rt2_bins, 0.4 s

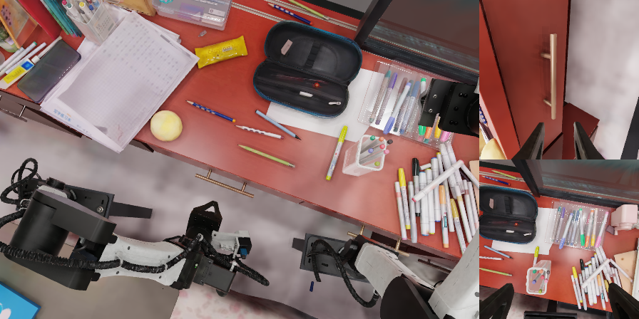R 278 -368 463, 45 3 -89, 2 -100 -2, 94. L 49 -3 130, 66 -11 -74, -74 10 -67, 30. Camera 28 -74 1027, 17 3 -99, 20 -98 0

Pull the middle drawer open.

0 128 128 128 128 128 128 0 131 125 121 129 129 127 173
